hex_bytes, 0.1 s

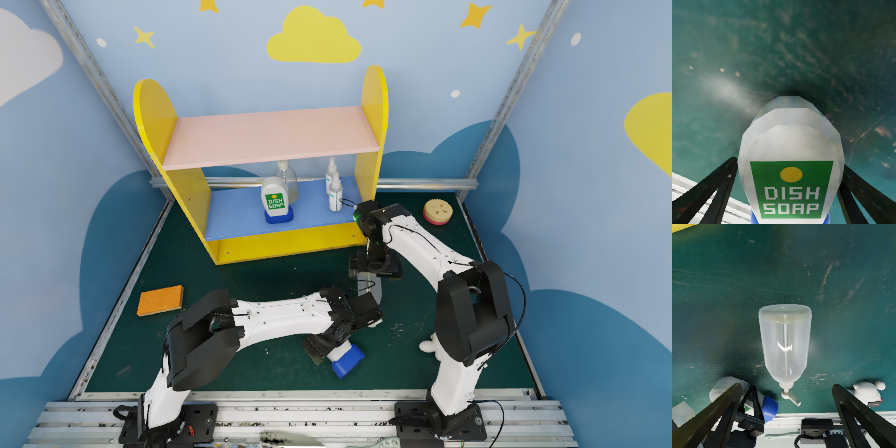R 114 690 372, 0 100 -1, 100 0 -2, 92. L -6 780 228, -6 100 6, 75 1 66, 92. Camera 800, 1 78 63, 100 -2 0

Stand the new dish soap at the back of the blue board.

8008008008008008000007FA803804800800800000
